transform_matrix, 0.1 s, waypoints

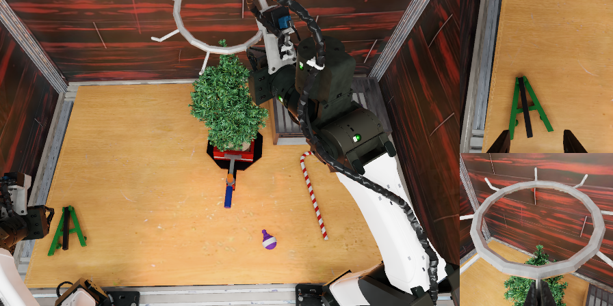R 391 -88 510, 85 48 -21, 49 -87 0, 4. L 199 413 207, 57 5 -82, 7 -100 0, 42. Camera -20 -46 924, 46 0 -89, -2 -100 -2
right matrix: 0.189 0.490 0.851 0.391 0.102 -0.872 0.480 -0.088 0.977 -0.004 -0.214 0.510; gripper: 0.004
left matrix: 0.819 0.074 0.569 0.199 0.059 -0.997 0.046 0.413 0.571 -0.004 -0.821 0.207; gripper: 0.042

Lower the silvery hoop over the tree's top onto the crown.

right matrix: 0.198 0.489 0.850 0.391 0.107 -0.872 0.477 -0.088 0.974 -0.004 -0.225 0.470; gripper: 0.000
left matrix: 0.818 0.069 0.570 0.199 0.049 -0.997 0.051 0.413 0.572 -0.013 -0.820 0.207; gripper: 0.041
